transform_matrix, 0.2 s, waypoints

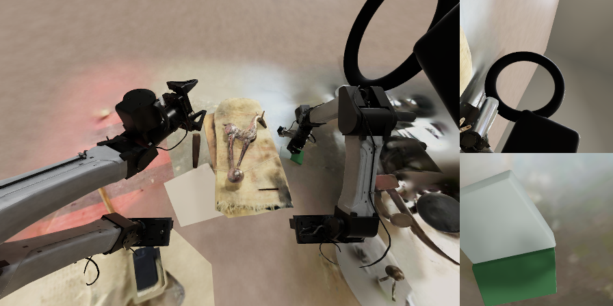R 384 -354 83, -6 -18 -98, 82 -57 5, 94. L 372 99 475, 80 -54 -26, 38 12 92, 95. Camera 53 12 857, 35 -1 -93, -2 -100 0
right matrix: 0.566 0.822 -0.060 0.384 0.804 -0.567 -0.178 -0.354 -0.180 0.052 -0.982 0.083; gripper: 0.094
left matrix: 0.465 0.384 0.798 0.372 0.831 0.123 -0.543 0.099 -0.307 0.915 -0.262 0.475; gripper: 0.095

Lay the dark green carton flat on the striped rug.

right matrix: 0.558 0.822 -0.111 0.369 0.810 -0.569 -0.144 -0.352 -0.182 -0.009 -0.983 0.073; gripper: 0.095
left matrix: 0.465 0.384 0.798 0.372 0.831 0.123 -0.543 0.099 -0.307 0.915 -0.262 0.476
